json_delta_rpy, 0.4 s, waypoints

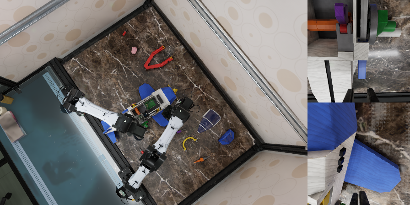R 395 -100 83, -18 30 -94, 18 -93 -33, 3. L 196 -37 136, 3 1 -100, -7 -100 -1, 16. Camera 262 -157 1346, 9 12 -99, 81 -59 0

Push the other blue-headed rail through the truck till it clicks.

{"right": {"position": {"x": 3.0, "y": -0.3, "z": 14.0}, "rotation": {"roll": 0.9, "pitch": -1.7, "yaw": 0.0}}, "left": {"position": {"x": 0.2, "y": -0.1, "z": 3.8}, "rotation": {"roll": -0.6, "pitch": -0.6, "yaw": 0.0}, "grip": 0.17}}
